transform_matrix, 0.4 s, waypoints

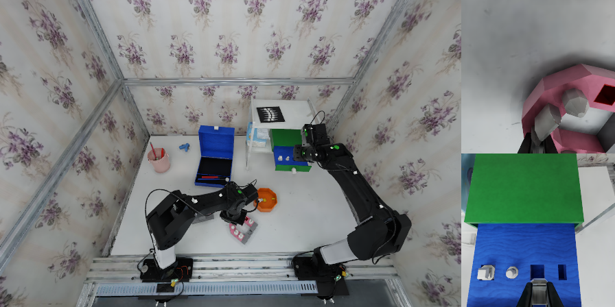R 395 -253 258, 65 -5 -76, -7 -100 0, 13. L 178 38 39, -1 -1 -100, -38 -92 1, 9. Camera -119 65 882, 63 -2 -77, -1 -100 1
right matrix: 0.759 -0.065 0.648 0.395 -0.047 -0.998 -0.046 -0.253 0.649 0.005 -0.760 0.258; gripper: 0.013
left matrix: 0.923 -0.385 -0.008 0.178 -0.385 -0.923 -0.006 0.038 -0.005 0.008 -1.000 0.039; gripper: 0.009

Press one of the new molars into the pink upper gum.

right matrix: 0.707 -0.066 0.704 0.384 -0.195 -0.975 0.104 -0.223 0.680 -0.211 -0.702 0.276; gripper: 0.007
left matrix: 0.923 -0.386 0.000 0.179 -0.386 -0.922 -0.015 0.037 0.006 0.014 -1.000 0.037; gripper: 0.005
